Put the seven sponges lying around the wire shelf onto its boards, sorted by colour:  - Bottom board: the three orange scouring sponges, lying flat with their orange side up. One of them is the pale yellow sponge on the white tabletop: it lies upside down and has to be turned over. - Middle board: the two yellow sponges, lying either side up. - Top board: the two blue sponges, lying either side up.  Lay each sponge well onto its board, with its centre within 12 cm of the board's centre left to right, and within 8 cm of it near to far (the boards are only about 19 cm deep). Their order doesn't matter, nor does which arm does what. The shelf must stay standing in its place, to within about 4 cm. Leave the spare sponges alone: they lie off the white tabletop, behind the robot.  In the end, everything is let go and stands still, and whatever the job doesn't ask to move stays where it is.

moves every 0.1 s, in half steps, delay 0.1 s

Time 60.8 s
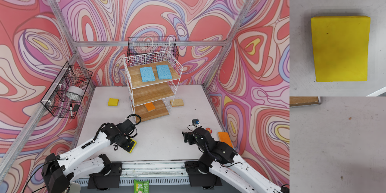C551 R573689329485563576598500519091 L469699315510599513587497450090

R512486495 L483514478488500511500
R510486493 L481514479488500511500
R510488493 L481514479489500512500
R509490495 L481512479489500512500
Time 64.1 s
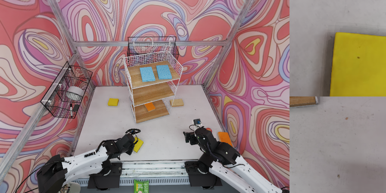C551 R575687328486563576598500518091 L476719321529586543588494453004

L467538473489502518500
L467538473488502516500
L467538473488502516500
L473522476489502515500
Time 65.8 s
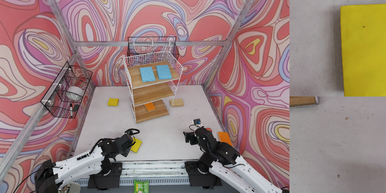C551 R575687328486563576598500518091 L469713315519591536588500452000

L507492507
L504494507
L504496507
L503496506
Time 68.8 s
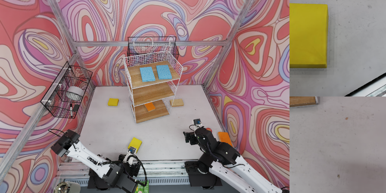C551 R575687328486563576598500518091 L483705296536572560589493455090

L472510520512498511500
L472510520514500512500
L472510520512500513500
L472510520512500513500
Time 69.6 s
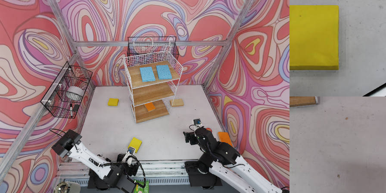C551 R575687328486563576598500518091 L480706298532570564590499456090

L499500501
hold
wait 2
L518506502496506496500
L535512506495512491500
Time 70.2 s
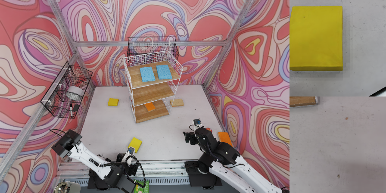C551 R575687328486563576598500518091 L480706298532570564590500455090

L533520527496510490500
L526526541498510491500
L520530549499510490500
L522532548498512486500
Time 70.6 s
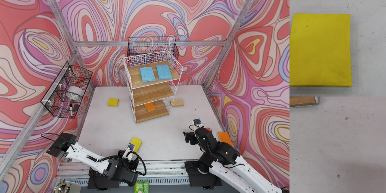C551 R575687328486563576598500518091 L480710305532569565590499457090

L530532540496514490500
L539530532497514494500
L548522524497516497500
L550518520497516494500
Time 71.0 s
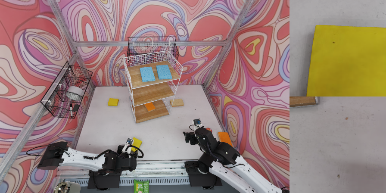C551 R575687328486563576598500518091 L477717315530568567591500459090

L547510517496514490500
L547506514496512487500
L542504511495510488500
L534506507495508491500
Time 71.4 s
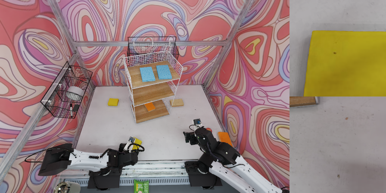C551 R575687328486563576598500518091 L478721319527569567591504458090

L531502504495508491500
L527502497495508491500
L524502494495508491460
L523502493495508491460
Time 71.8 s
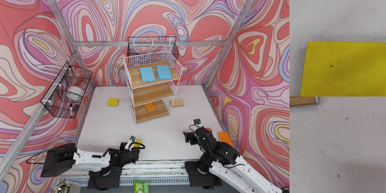C551 R575687328486563576598500518091 L479721320528569567591504458081

L520500493495508491460
L520500493493508493460
L519500494493506493460
L513502494495504494460
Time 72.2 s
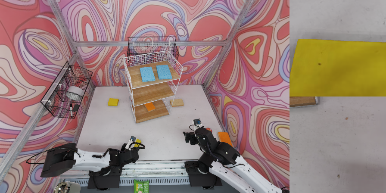C551 R575687328486563576598500518091 L480722320530569566590502457059

L519482497499502490490
L521464500501500486490
L513448496502500490490
L506432495502498493490
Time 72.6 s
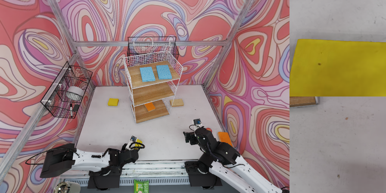C551 R575687328486563576598500518091 L481721319533570564589499455059

L496432493501498501490
L479446492499496511490
L475470496499494514490
L476484500501494513490
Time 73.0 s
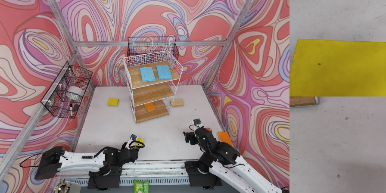C551 R575687328486563576598500518091 L483711317537569562588495453059

L483490505504494507490
L491484505504494502490
L498480507506494497490
L501480507504494496490
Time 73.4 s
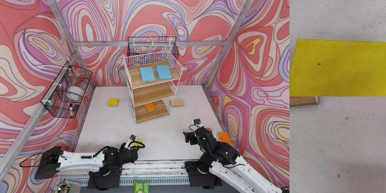C551 R575687328486563576598500518091 L481713317532572561588500453059

L502480509507494496490
L502484509506496497490
L500490506
L498494504
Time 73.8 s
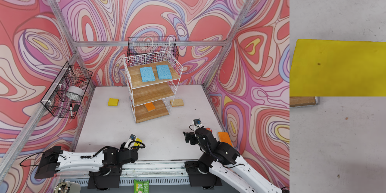C551 R575687328486563576598500518091 L481711317532571563589500455059

hold
hold
hold
hold
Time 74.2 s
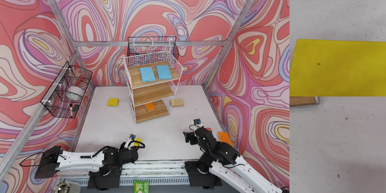C551 R575687328486563576598500518091 L481710318531570564589501455059

L508478515507494499490
L515456529514488498490
L530422546523482496490
L537406556527478497490
L541394563530474497490
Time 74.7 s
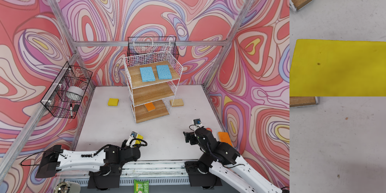C551 R575687328486563576598500518091 L484701321530565570592501460059

L540388566533472498490
L540388569533472498490
L539388570534472499490
L539388573534470499490
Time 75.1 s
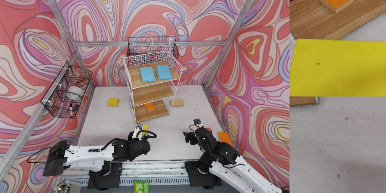C551 R575687328486563576598500518091 L493683331522553582596503472059

L540388574534472499490
L541388579534472496490
L541388584534470493490
L537396595534470491490
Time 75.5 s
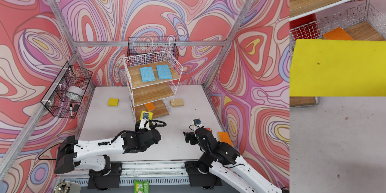C551 R575687328486563576598500518091 L501664343510538592599504487059

L535404605533468489490
L520428603529472493490
L513446598524474494490
L505462589522478494490
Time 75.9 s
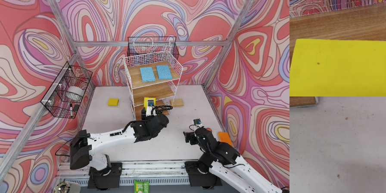C551 R575687328486563576598500518091 L505650358496523597600499504059

L496482582517482495490
L489496572513488496490
L485504562509492498490
L492508545507496499490
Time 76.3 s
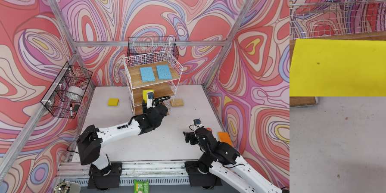C551 R575687328486563576598500518091 L502647371485516598599497516059

L498518534
L501526528
L501534526500504503490
L503536524498504504490
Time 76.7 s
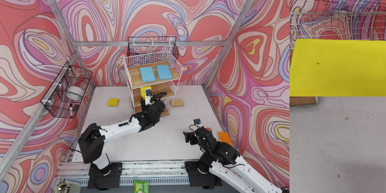C551 R575687328486563576598500518091 L500647375481513597598495520058

L506534519496506504490
L506534516496506504490
L503536516496508504490
L505540517494508505490
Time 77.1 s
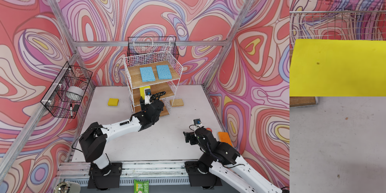C551 R575687328486563576598500518091 L498648377479512597598496521059

L506540516494508505490
L511534512496508504490
L512528508496508504490
L511526506496508504522
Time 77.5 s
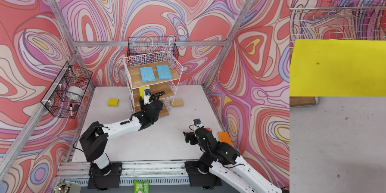C551 R575687328486563576598500518091 L498650379479513597598497522058

L511526506496508504522
L511526506496508504519
L508524506497506503500
L505516503
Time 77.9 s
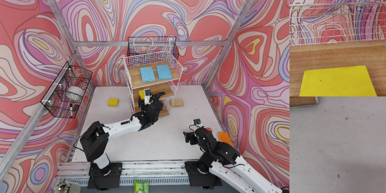C551 R575687328486563576598500518091 L499652379481514597598499520079

L504504502
hold
L500496500
hold
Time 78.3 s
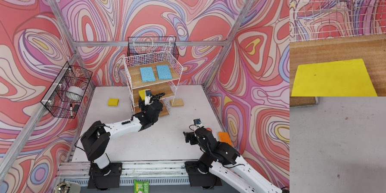C551 R575687328486563576598500518091 L499654379482514597598499518079

hold
hold
R483488523505494503500 L499488487502498496500
R467476544511486506500 L501478475505496490500
R452466557515478508500 L500472465506494489500
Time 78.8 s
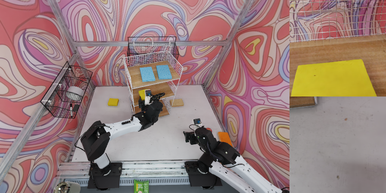C551 R575687329486563576598500518091 L499654379482514597598499518079

R457476571510476505500 L504464451506496489500
R469488582504476499500 L506456438505496490500
R480494588499478496500 L503450435503498492500
R478494589500474497500 L498460426499504496511
